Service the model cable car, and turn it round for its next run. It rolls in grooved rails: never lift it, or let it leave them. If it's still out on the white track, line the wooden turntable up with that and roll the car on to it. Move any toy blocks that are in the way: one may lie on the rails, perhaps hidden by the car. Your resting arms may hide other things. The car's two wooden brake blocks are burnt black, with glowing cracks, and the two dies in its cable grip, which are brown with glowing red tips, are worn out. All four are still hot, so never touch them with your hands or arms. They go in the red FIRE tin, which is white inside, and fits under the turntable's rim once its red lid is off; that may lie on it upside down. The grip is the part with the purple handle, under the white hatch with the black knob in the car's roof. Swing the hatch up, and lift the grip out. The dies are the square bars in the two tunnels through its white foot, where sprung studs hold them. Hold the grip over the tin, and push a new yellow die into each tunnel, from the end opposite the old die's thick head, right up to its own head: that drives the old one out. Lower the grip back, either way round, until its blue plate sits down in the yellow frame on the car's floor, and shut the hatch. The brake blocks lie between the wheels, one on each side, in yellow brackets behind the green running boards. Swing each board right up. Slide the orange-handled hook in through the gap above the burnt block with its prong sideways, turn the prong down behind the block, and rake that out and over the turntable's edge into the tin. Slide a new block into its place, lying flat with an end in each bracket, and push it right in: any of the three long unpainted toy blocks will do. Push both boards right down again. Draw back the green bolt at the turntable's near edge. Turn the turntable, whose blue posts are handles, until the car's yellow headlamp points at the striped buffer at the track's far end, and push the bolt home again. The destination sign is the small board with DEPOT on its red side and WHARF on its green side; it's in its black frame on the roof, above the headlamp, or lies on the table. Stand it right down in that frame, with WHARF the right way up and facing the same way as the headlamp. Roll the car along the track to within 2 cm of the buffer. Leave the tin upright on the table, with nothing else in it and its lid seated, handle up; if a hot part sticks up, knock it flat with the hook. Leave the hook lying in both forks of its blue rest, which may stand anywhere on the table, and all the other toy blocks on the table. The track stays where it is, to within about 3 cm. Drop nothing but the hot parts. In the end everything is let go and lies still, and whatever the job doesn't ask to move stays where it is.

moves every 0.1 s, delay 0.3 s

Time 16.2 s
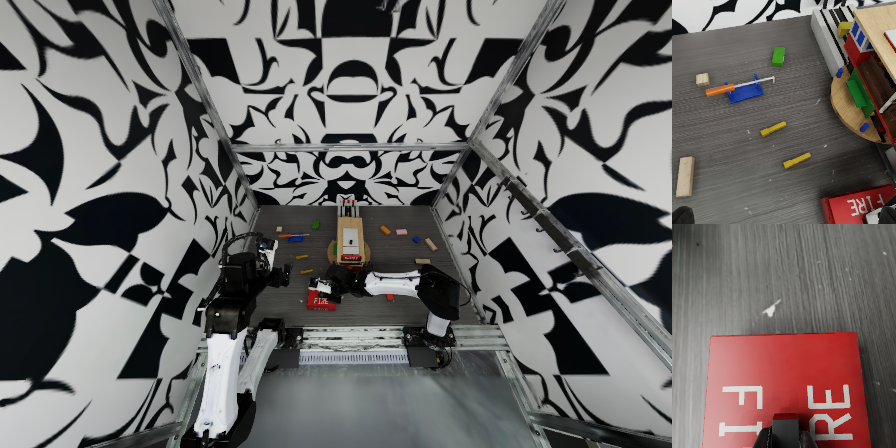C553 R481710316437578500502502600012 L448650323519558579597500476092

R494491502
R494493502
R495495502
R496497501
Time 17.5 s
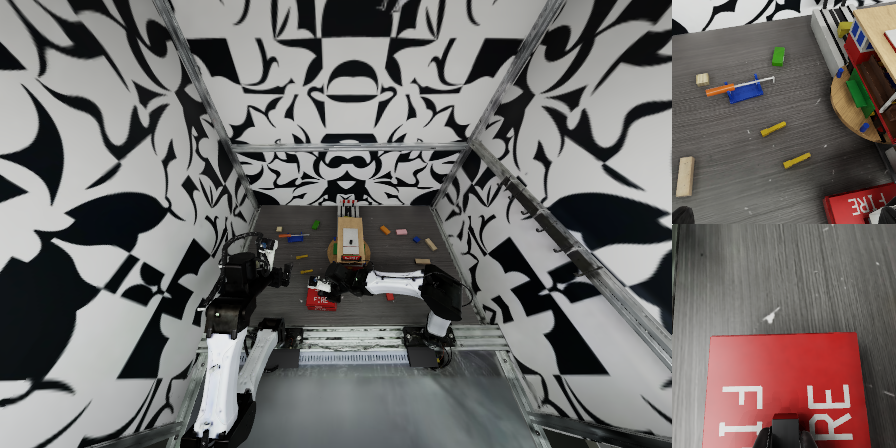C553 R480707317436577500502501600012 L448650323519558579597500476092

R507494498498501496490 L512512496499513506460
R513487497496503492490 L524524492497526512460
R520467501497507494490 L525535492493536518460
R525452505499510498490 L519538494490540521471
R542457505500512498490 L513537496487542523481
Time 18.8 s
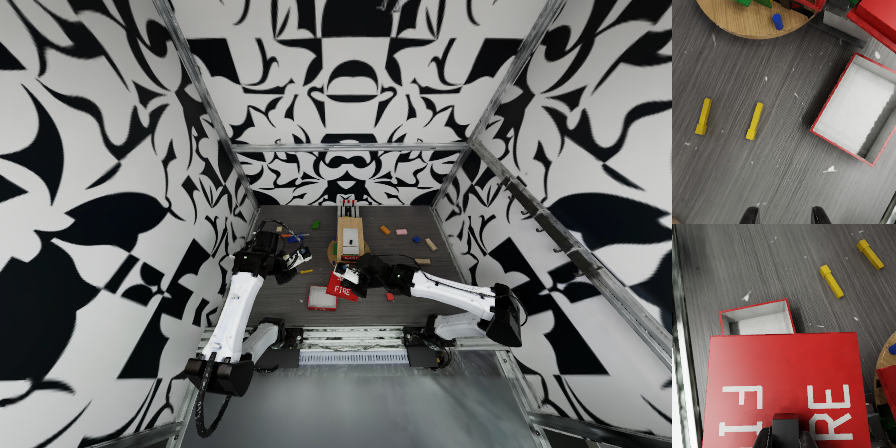C553 R508683318434573515522500597012 L460673326537589528539512409025

R558528497495505493490 L532549506498515506500
R544526496495504494490 L527552496498508503500
R534525496495503494490 L523552492496504503500
R520524494494500494490 L516540493496501503500
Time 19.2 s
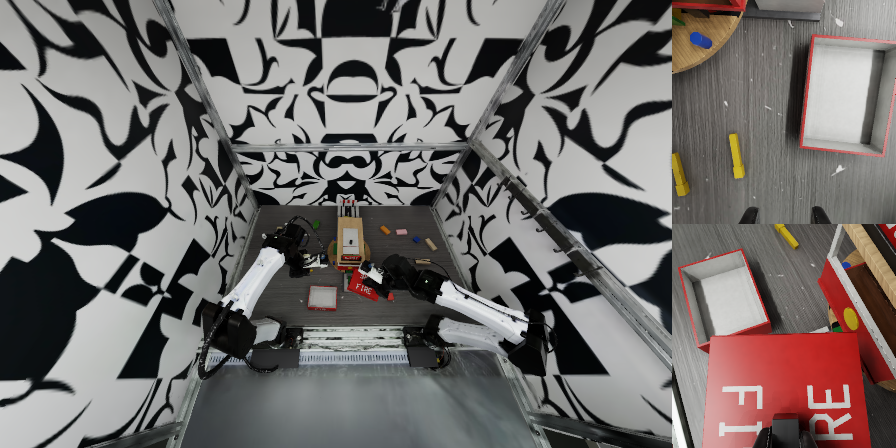C553 R529685321437573525536499593012 L471686329531595507502506400025

R512523493493498494490 L510530493496499503500
R507522492493497494490 L504516495497498502500
R506521492493498495490 L499508495497498502500
R505521493493498495490 L496504495497498502500
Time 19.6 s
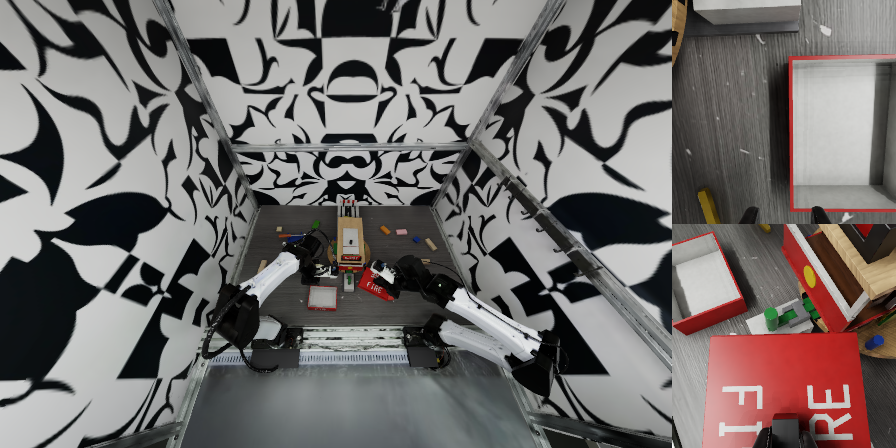C553 R538686322438573530541498591012 L479702327528596500494502400025

R505521493493499495490 L495503493497499503500
R505518494494499495490 L494503491496499503500
R503513496496499496490 L493503490496499503500
R502506498 L494503491496499503500
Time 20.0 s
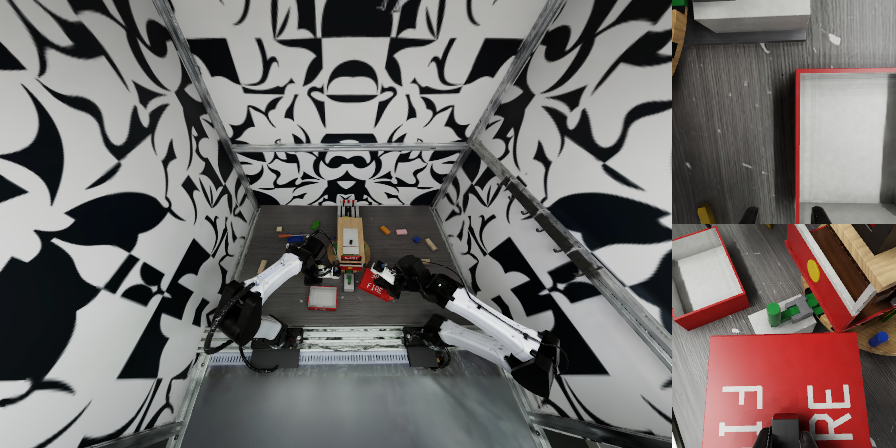C553 R539687322438574528540499592012 L481704328529596502494504400025

R501502499 L495502492496500503500
L496501494497500502500
L498500497
hold
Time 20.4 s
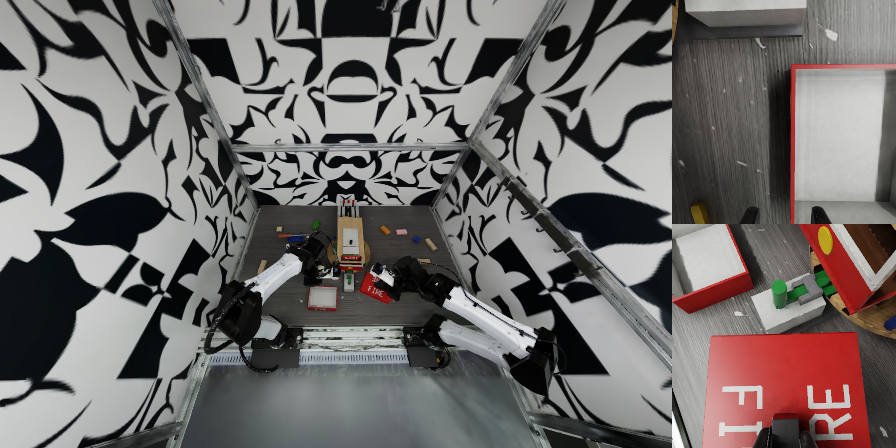C553 R540691320441577524539501592012 L480705327527596501495502400025

hold
hold
L501499502
L501499502
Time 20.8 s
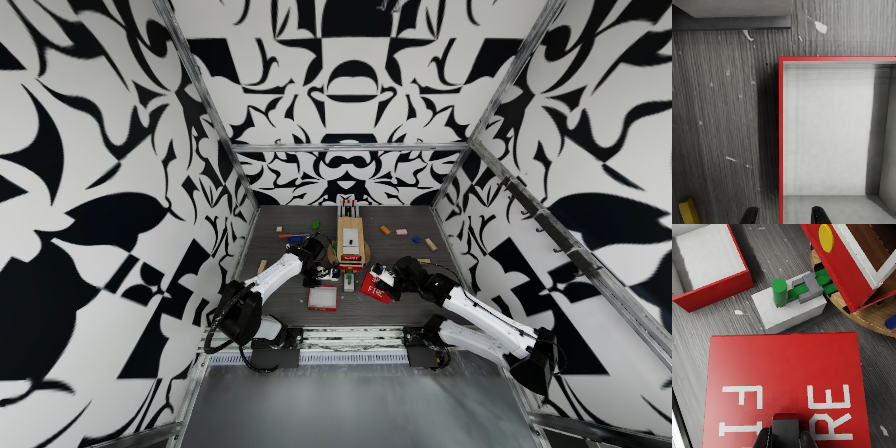C553 R540691320441577524539502592012 L479705325526597498495499400025

L501499502
L501499502
L501499502
L501499502
L501498502
L510515505502500499500
L518531509503500498500
L517534507503500498500
L509530503
L505518503502498499500
L503513502
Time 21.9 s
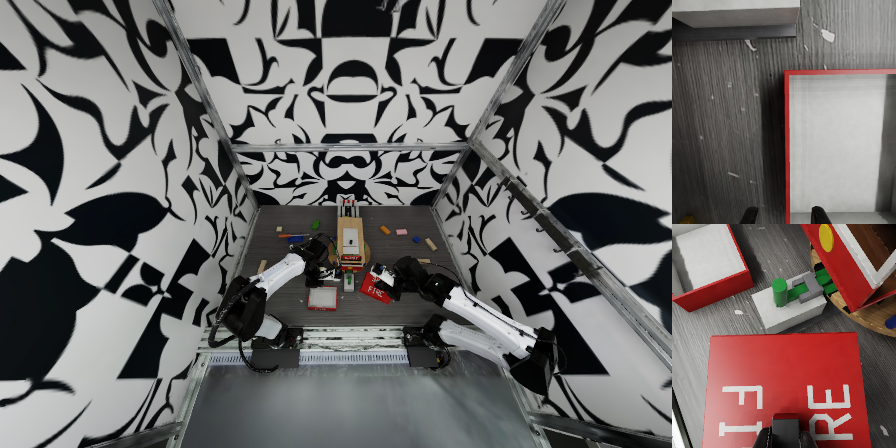C553 R540691320441577523539502592012 L482710326526597498494499400025

L502513499
L500512497
L499510496
L499508496
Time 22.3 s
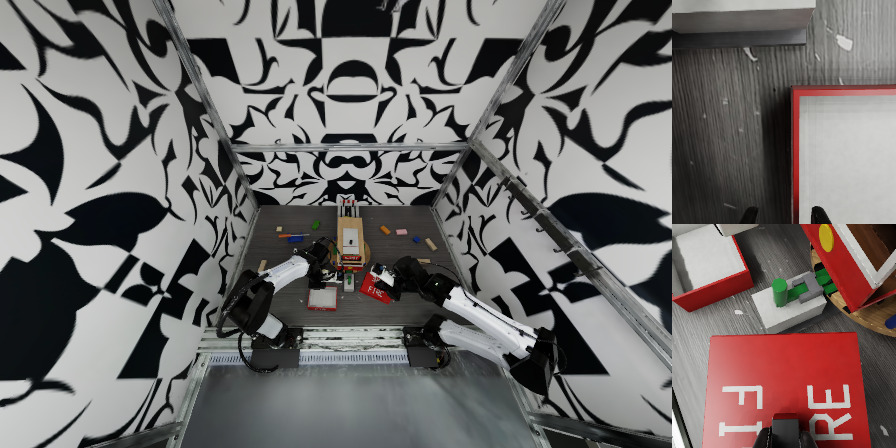C553 R540691320441577523539502592012 L483715327527596499494501400025

L498507496
L498506496
L498506496
L498506496
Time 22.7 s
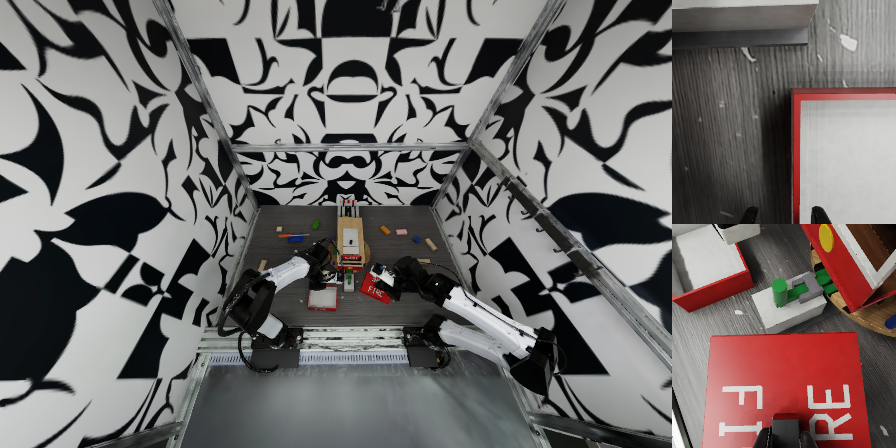C553 R540691320441577524539502592012 L484717327527596500494501400025

L498506496
L498504497
L499502498
hold
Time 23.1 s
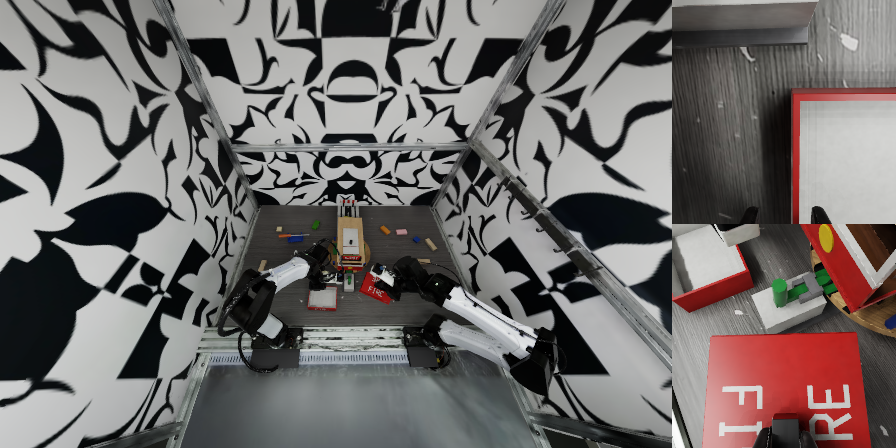C553 R540691320441577524539502592012 L484718326527596500495501400025

hold
hold
hold
L500500500499501500476
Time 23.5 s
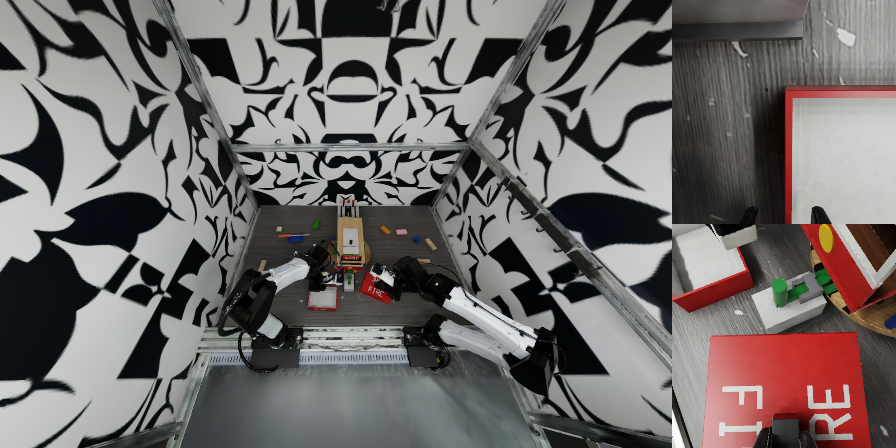C553 R540691320441577524539502592012 L483718326526596499495501400025

L500500500499501500476
L500500500499500500491
hold
hold
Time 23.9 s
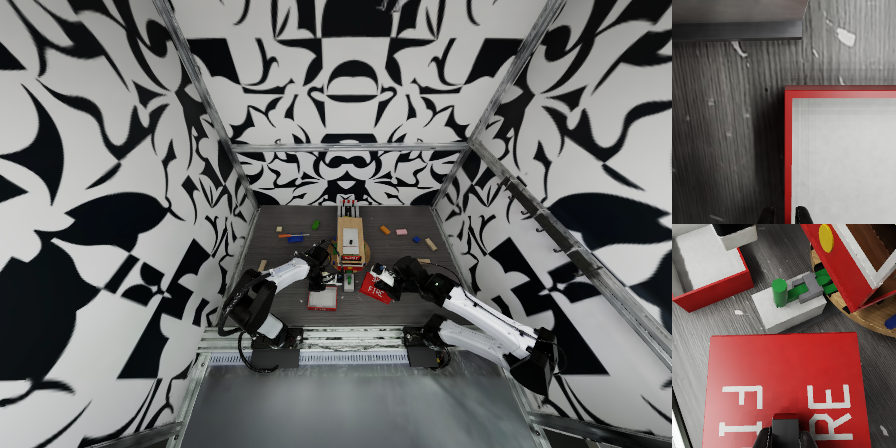C553 R540691320441577524539502592012 L483718326526596499495500400006

hold
hold
hold
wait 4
L495487493496497503498
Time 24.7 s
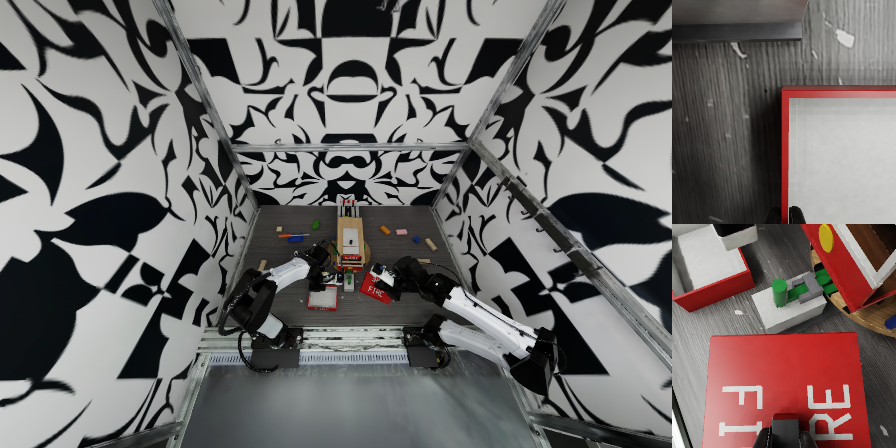C553 R540691320441577524539502592012 L483718326526596499495500400003

L490475486493494505498
L475459493495481504498
L464446502500468501498
L456442521504455499498
L454446535506448498498
L457458546504445499498
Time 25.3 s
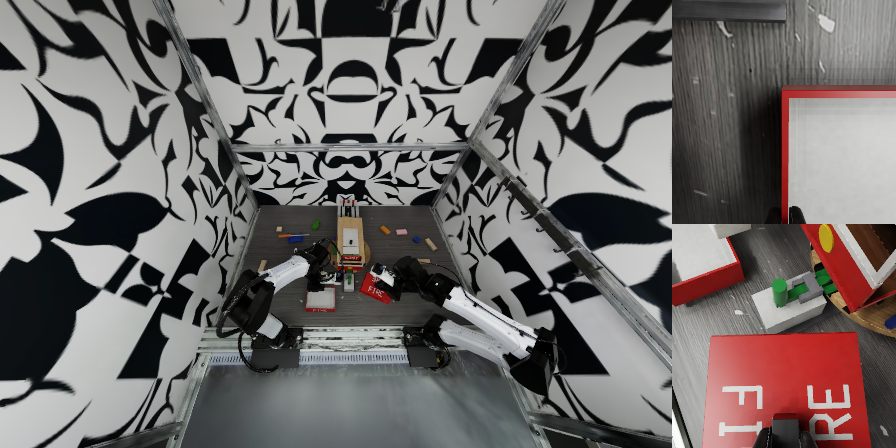C553 R540691320441577524539502592012 L479713324522597495504494400003

L460467550504443499498
L466474556504443498498
L470479560505441498498
L476485566507441497498
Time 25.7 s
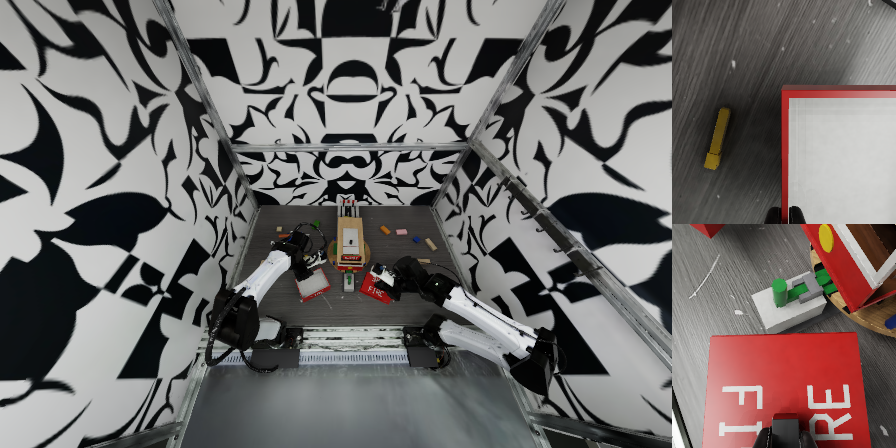C553 R540691320441577524539502592012 L465699335521597511552499415003

L482488572510440497498
L500499575512450496498
L516508576514459496498
L519521554512473497498
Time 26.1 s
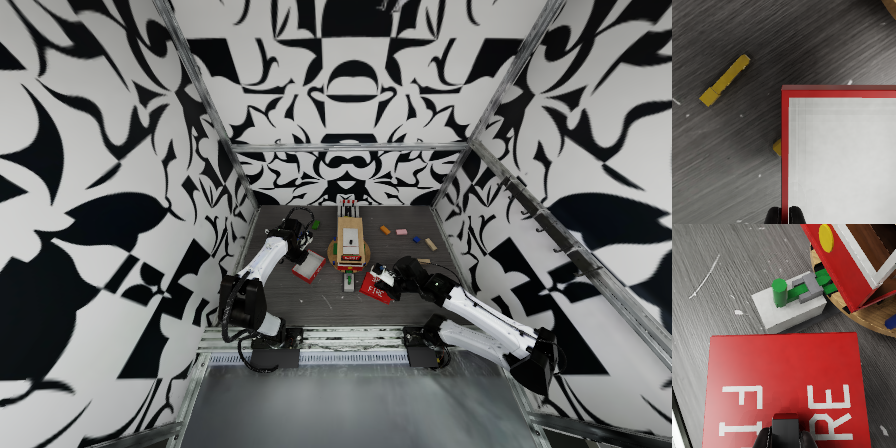C553 R540691320441577524539502592012 L457697351510598518589499455003

L517528533509483498498
L507523516507489498498
L500521508505493499498
L499510508506495500498
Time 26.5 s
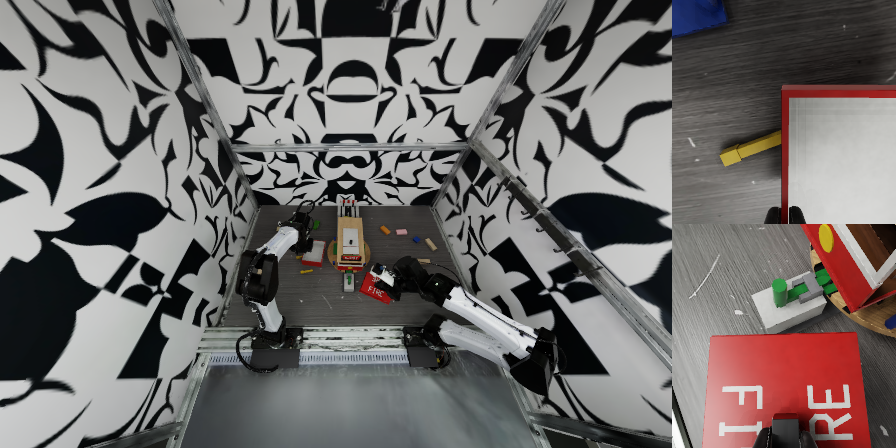C553 R540691320441577524539502592012 L460707367502598522599501489003

L500499510507497499498
L501491513508497499498
L501490513508498499498
L501490511507498499498
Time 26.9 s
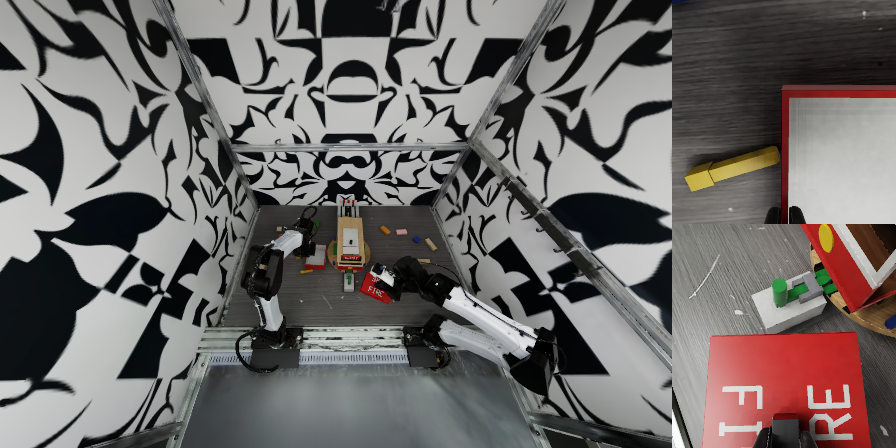C553 R540691320441577524539502592012 L461716366501598520600501494003

L500490511507498499498
L500491509506498499498
L500491507505499499498
L500492504504499500498
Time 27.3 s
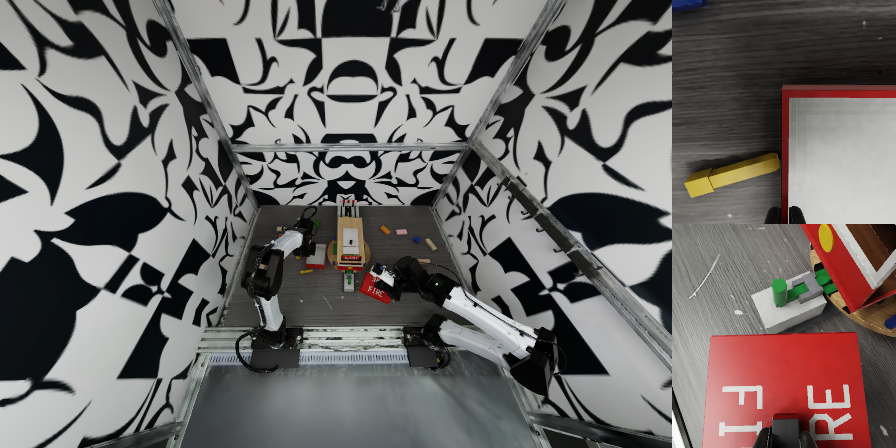C553 R540691320441577524539501592012 L461716367501598522600500495003

L500493502
L500494501
L500496500
hold
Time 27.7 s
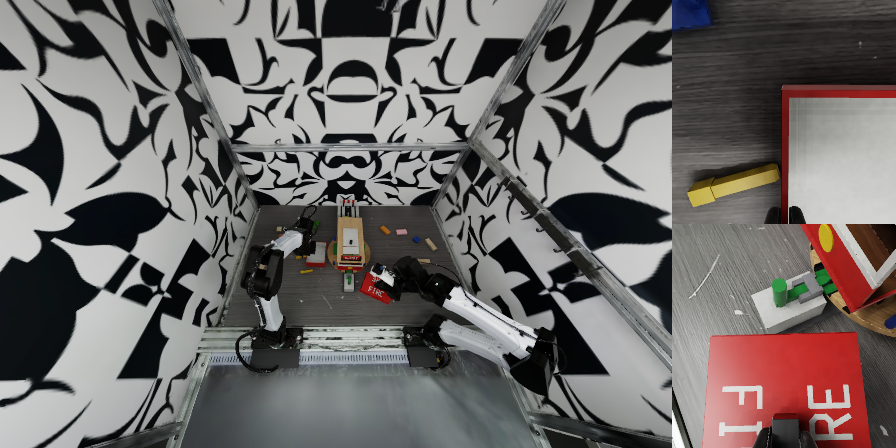C553 R540691320441577524539501592012 L461715369501597525600500496003

hold
hold
hold
hold
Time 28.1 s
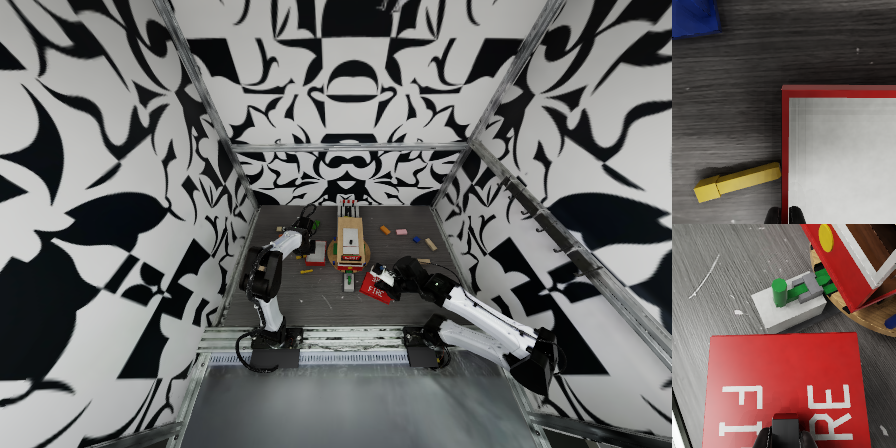C553 R540691320441577524539501592012 L461713369501596527600500497003

L502502502
L505504504
L505507504
L506509503
L505512503
L503515501
L502517499497500500498
L501519497496500500498
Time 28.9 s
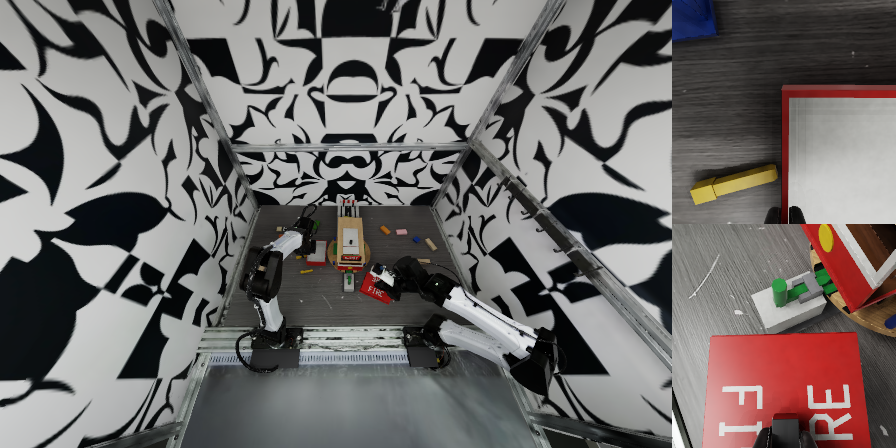C553 R540691320441577524539501592012 L462713370501596528600500497003

L502517498496500500498
L502516498496500500498
L502514499497501500498
L502513499497501500498
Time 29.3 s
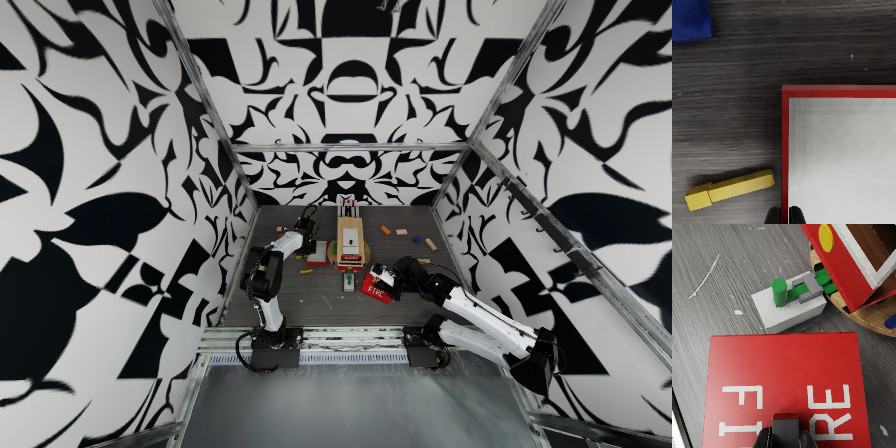C553 R540691320441577524539501592012 L462714370501596528600500498003

L502513499497501500498
L502513498497501500498
L502511498497501500498
L501506498
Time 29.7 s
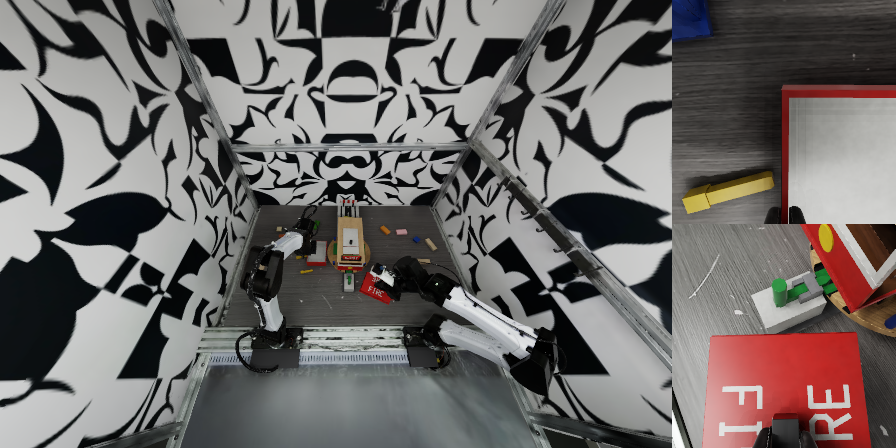C553 R540691320441577524539501592012 L462715370501596528600500498003

L501502499
hold
hold
L504500499499500500498
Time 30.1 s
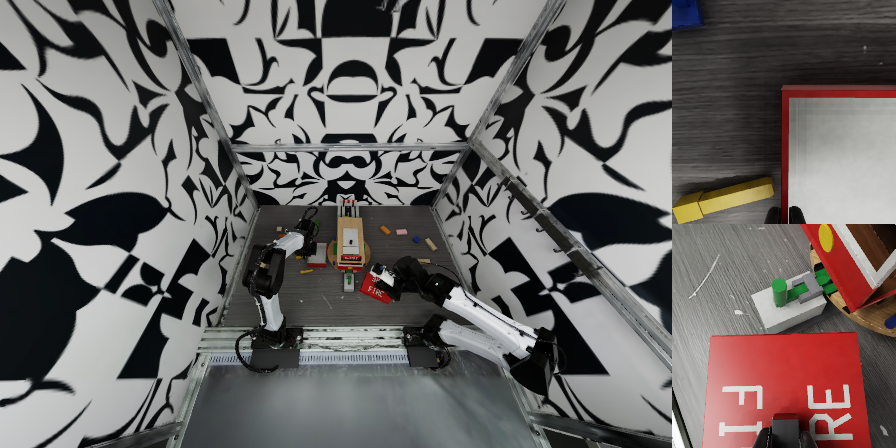C553 R540691320441577524539501592012 L462718370500597526600500498003

L506500499
L510500499
L511500500
L512499500
L511499501
L509499501
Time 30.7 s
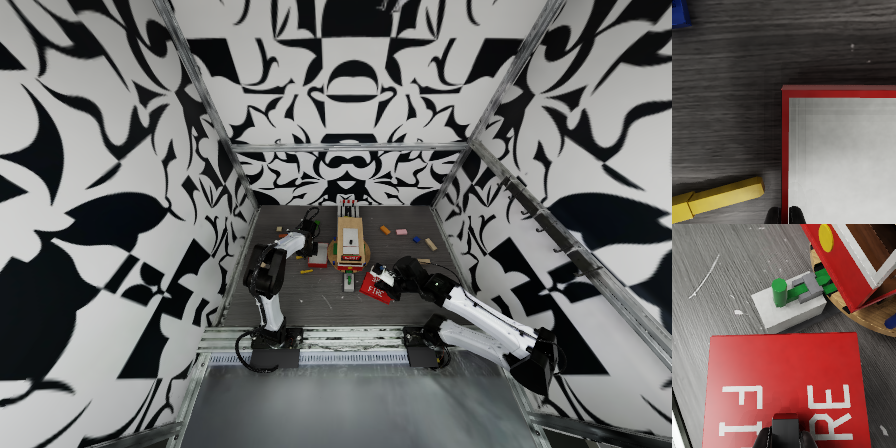C553 R540691320441577524539501592012 L464718369500597526600500497003

L506499501
L503499500
L502499500
L501499500499499500526
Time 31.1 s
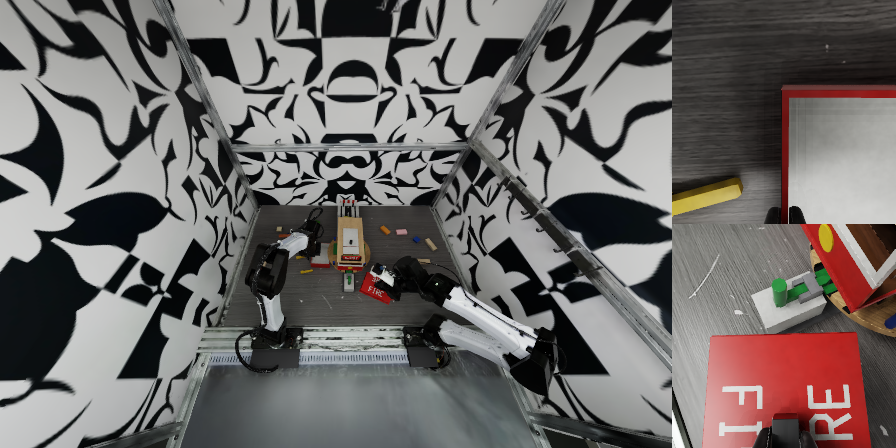C553 R540691320441577524539501592012 L467718370500596527600500497003

L501499500499499500526
L501499500499499500518
hold
L498501499
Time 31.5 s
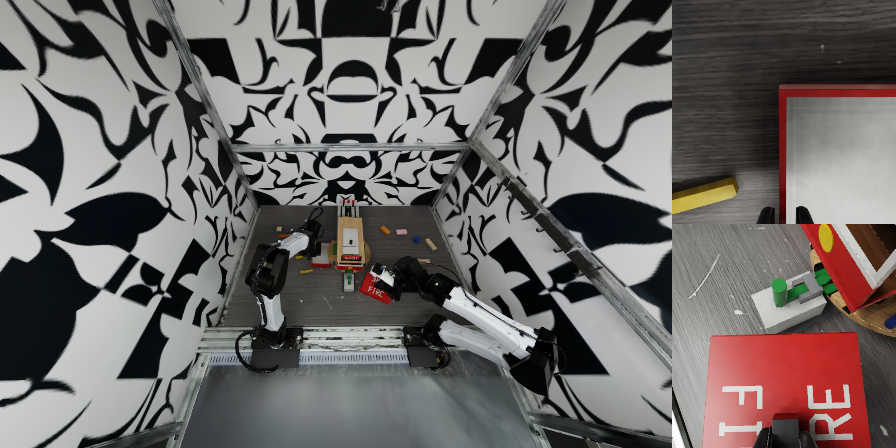C553 R540691320441577524539501592012 L468718369501596526600500497019

L497502497
L497502497
L498501498
hold
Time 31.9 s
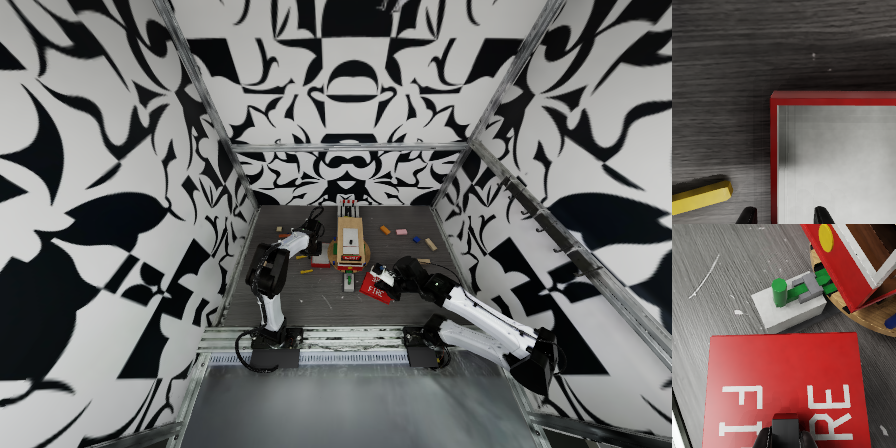C553 R540691320441577524539501592012 L469718370502596527600499497028

hold
hold
hold
R496501501499509500490 L498492498499500501500
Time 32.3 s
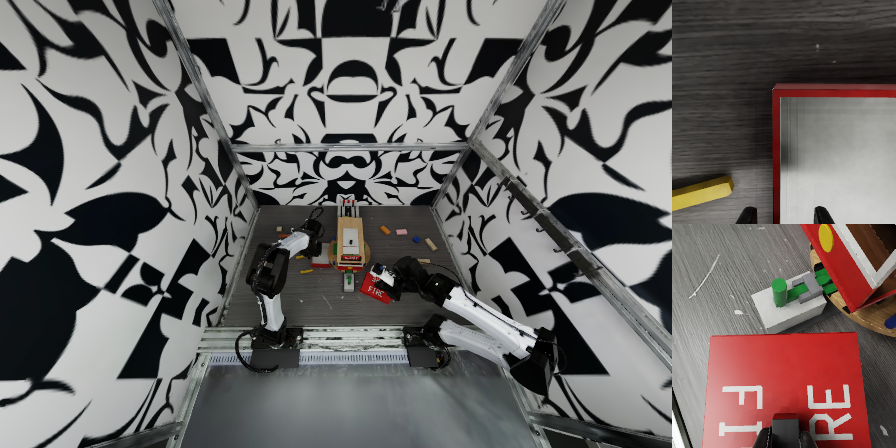C553 R540691320441577524539501592012 L469718369501597525600499497028

R493501501497517499490 L497483495498500502500
R478498493496519498490 L497478498499499502500
R466494490495519497490 L496475500501498502500
R450484497497521498490 L493468500507497502500
R441473508499524500490 L490460499511495503500
R435473517501528502490 L479448488517493503500
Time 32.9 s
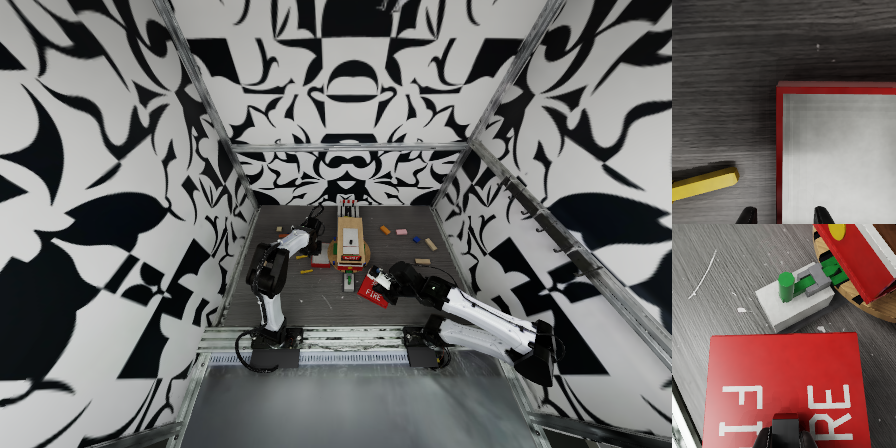C553 R537693316447581525546503589012 L468715370500597524600500498028

R434478520502529503490 L468445475520491504500
R435491516503528504490 L459452461519490504500
R436500512505527506490 L456457459519490505500
R437510506506524508490 L454465459519490505500
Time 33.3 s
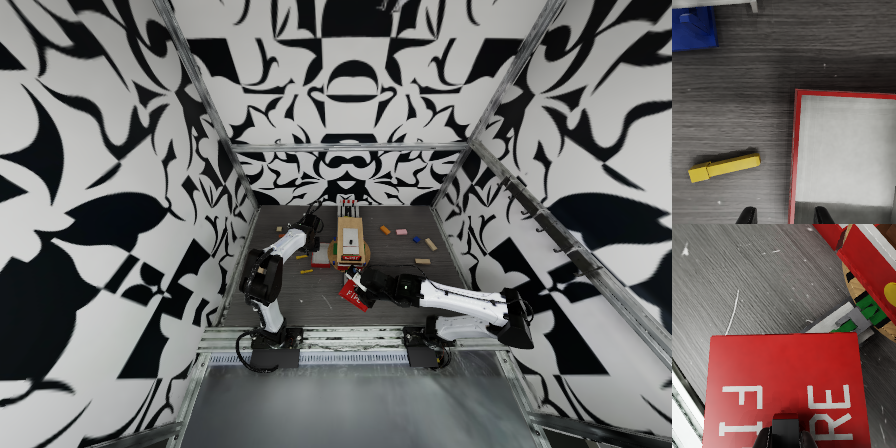C553 R516688314454584530558503581012 L465704368497594533600502503028

R435515504508522511490 L452471458518491505500
R441524506508519512490 L453474457516493504500
R446532509509516512490 L455475458515495504500
R465536519508514510490 L459476458514498504500
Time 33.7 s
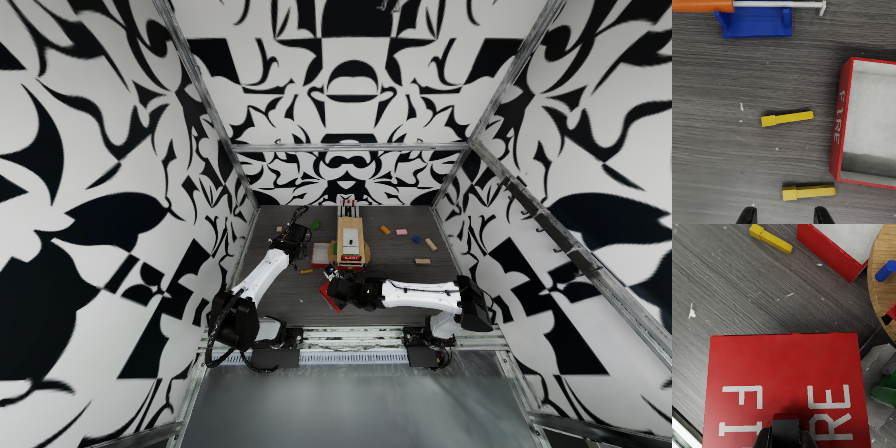C553 R496693314461583541573501568012 L453690354491586550599504512028

R478536527507513507490 L462479457513500504500
R490527523506510505490 L465480460513501503500
R498525518505508502490 L469481464512501503500
R502517512504506501490 L477485471510503502500
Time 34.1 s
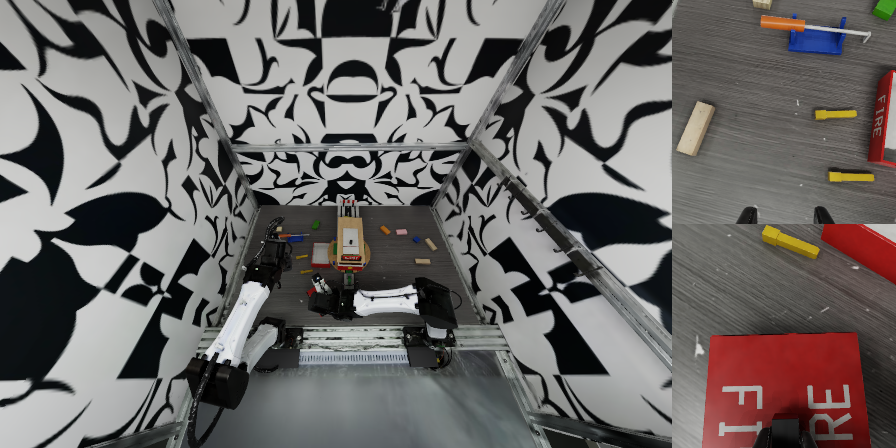C553 R484708314463579549580501559012 L438680340485575565598501522028

R502511509503504501490 L484489478507506502500
R502505508503504501490 L488491483506506502500
R501504508503504501490 L490488486506506503500
R502504508503504500490 L492485490507506504500
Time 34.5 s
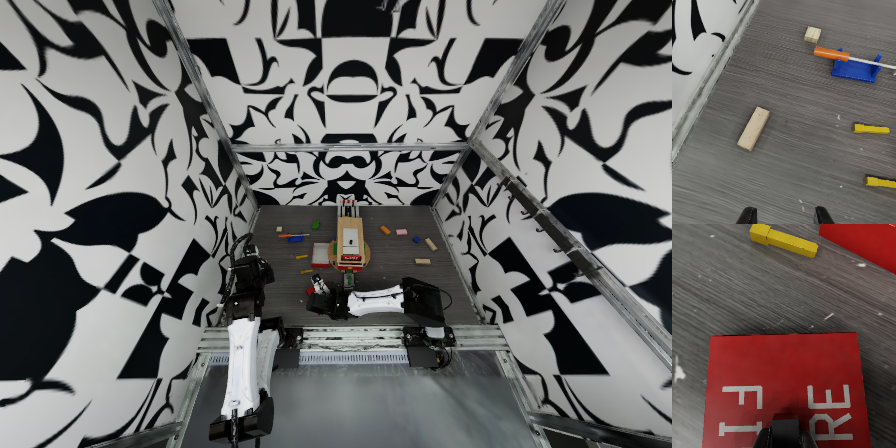C553 R482714317464578552583501556012 L425671327476564573595499531028

R503504508503504500490 L492481492507505504500
R503504506503503499490 L494480496508504505500
R503504504502502499490 L496480498507503505500
R502503502 L500486502506505505500
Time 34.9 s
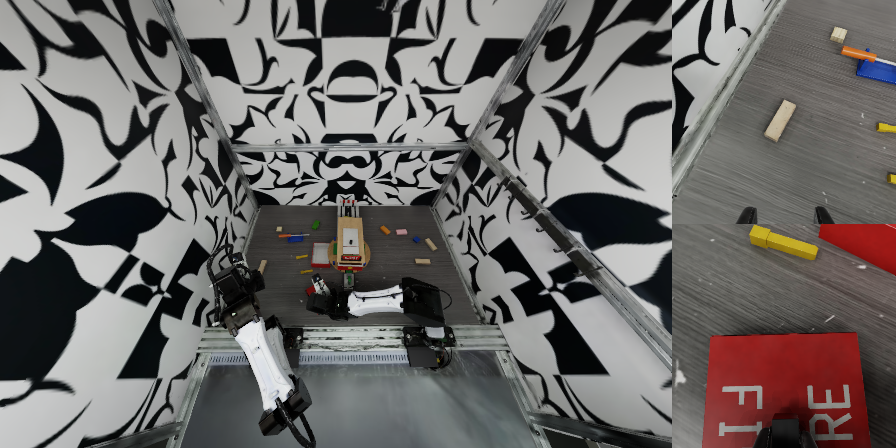C553 R482714318463577553584502555012 L417670320472563572593498538028

L502488504505505505500
L503489505504505505500
L503490505504505504500
L502490504504504504500
